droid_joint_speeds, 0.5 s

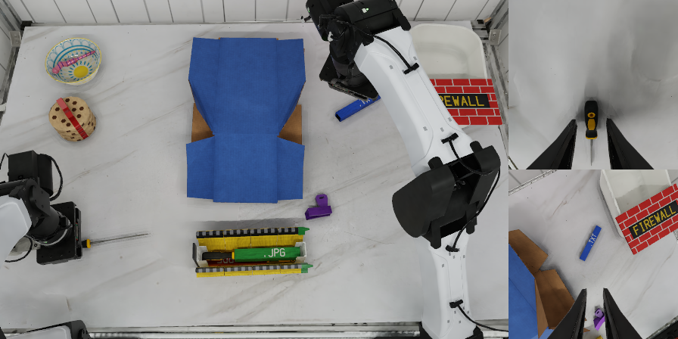R joints 22 132 139 -89 21 50, 455 -185 169, 26 -28 -92, -51 -85 12, 24. L joints 13 81 41 -49 0 -88, 205 348 18, 1 0 -100, 98 18 1, 41. Camera -7 6 846, 40 0 -91, -1 -100 0

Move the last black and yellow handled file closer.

[-0.11, 0.32, -0.10, 0.36, 0.11, 0.51, 0.73, 0.00, 0.00, 0.00, 0.00, 0.00, 0.00, 0.55]
